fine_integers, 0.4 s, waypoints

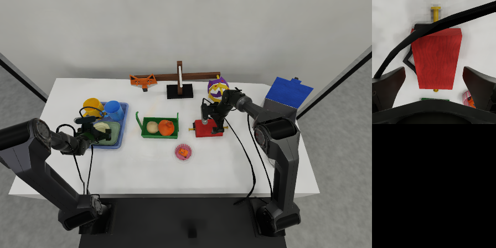R 414 -134 67, 2 20 -98, -100 -7 -3, 98. L 357 411 62, 65 6 -76, -2 100 6, 91. Camera -4 5 859, 46 -1 -89, 2 -100 2
41351,-13372,6662,-21835,20276,1859,9810,35685,41086,6156,60,24377,821,9097

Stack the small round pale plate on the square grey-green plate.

40971,-13152,6509,-22054,20178,2267,9940,36532,39650,6137,1091,23701,62,8512
